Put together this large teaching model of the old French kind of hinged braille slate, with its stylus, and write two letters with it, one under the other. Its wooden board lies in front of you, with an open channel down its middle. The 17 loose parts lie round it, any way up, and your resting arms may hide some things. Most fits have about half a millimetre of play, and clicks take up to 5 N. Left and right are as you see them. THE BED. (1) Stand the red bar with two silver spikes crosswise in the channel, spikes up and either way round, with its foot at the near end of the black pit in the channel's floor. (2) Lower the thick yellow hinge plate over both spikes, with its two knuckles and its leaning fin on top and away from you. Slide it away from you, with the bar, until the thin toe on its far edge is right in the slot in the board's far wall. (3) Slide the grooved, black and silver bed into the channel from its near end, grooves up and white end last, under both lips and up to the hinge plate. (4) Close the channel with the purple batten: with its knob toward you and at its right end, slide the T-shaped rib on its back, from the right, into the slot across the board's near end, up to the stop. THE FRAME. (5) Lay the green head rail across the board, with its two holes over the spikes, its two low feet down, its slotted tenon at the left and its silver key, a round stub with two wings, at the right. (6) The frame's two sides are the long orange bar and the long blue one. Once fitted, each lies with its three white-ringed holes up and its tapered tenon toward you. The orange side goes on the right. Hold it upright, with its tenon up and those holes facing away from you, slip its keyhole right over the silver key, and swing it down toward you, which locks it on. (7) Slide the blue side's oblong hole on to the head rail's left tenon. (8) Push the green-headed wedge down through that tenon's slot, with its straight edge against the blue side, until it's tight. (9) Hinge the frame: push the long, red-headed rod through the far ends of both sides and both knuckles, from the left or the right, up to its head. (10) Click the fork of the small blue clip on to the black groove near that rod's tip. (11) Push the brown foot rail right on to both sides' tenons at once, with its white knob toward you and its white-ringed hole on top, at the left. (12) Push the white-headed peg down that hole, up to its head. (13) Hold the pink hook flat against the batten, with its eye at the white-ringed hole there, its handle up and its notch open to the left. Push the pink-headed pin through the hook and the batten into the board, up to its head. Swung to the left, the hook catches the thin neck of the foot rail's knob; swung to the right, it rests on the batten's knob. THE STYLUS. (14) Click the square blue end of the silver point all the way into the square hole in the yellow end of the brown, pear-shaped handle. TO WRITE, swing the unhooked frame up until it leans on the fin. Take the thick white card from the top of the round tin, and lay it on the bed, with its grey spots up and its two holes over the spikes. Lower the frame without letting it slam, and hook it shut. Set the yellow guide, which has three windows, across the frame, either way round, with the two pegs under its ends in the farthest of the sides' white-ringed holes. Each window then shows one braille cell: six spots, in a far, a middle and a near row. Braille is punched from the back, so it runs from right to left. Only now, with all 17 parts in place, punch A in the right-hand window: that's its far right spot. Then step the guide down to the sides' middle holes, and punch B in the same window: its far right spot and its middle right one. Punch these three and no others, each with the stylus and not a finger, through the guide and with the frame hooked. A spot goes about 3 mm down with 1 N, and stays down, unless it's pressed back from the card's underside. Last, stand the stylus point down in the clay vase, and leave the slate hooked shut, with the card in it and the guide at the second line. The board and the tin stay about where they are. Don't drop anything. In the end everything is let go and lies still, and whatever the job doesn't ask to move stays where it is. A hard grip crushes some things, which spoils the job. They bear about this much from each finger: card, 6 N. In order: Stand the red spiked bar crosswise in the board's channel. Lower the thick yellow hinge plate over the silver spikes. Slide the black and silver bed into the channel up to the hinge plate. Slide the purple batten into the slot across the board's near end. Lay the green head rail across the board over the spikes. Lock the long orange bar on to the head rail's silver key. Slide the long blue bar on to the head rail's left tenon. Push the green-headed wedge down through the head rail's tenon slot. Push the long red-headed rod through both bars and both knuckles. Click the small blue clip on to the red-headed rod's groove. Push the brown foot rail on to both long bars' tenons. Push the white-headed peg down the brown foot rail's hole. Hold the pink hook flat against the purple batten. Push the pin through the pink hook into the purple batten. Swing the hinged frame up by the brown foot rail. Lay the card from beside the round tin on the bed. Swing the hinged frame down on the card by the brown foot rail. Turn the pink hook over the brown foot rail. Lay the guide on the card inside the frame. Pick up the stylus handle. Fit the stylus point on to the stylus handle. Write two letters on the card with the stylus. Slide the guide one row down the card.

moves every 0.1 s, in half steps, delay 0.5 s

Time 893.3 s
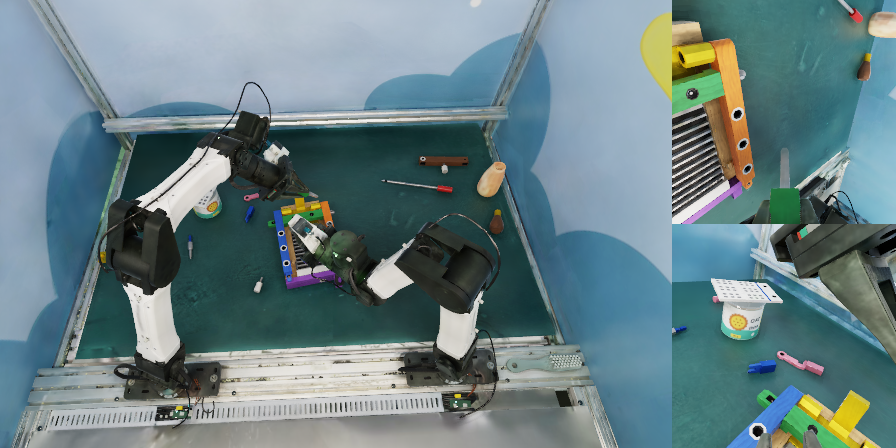C558 R471705373430516570566477571015 L480694391569572507571430509013

R504512502496508498500 L430524488529602565490
R502512500 L430518484521604562490
R498512498 L427514480515606563490
R498512496 L433510479508596555490
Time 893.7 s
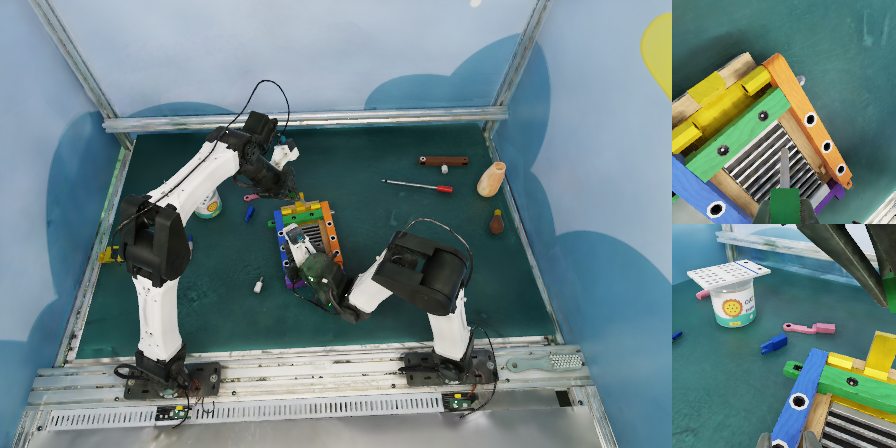C558 R468713369443522579581499558015 L474701392548587507582458462013

R496510496 L439506481501586548490
R496510496 L456508485498562536490
R496510496 L469512489499544524490
R496510496 L479496488502526514490
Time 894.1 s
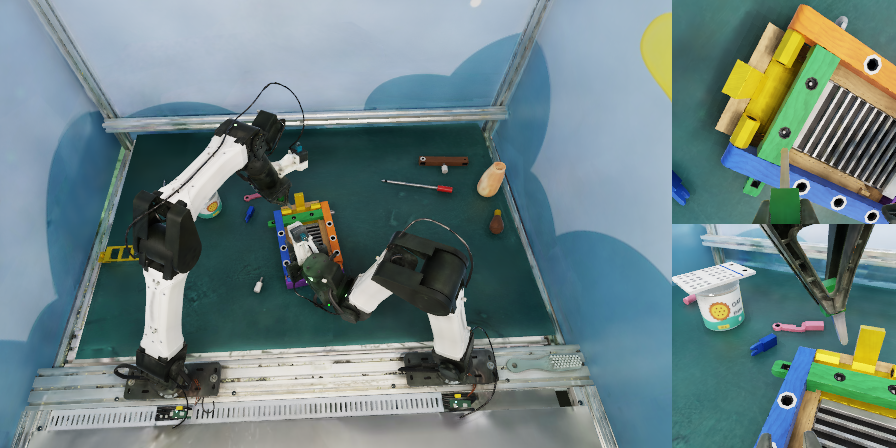C558 R470713370446522582584502555015 L466706392524597504563488423013

R496510496 L485480488505516508490
R496510496 L488478485503510506490
R496508496 L490476487504508504490
R494506497 L492490487500506504490
